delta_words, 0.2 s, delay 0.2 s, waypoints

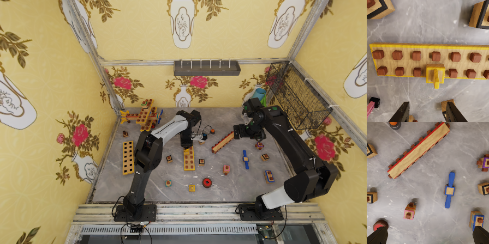R 301 642 441, 0 97 26, 100 0 0, 88. L 7 779 484, 1 100 3, 3 3 -100, 39. Camera 882, -1 76 65, 100 2 0

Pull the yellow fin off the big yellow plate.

R right 0 tipaway 1 L right 3 down 11 near 8 tipnear 1 close 1
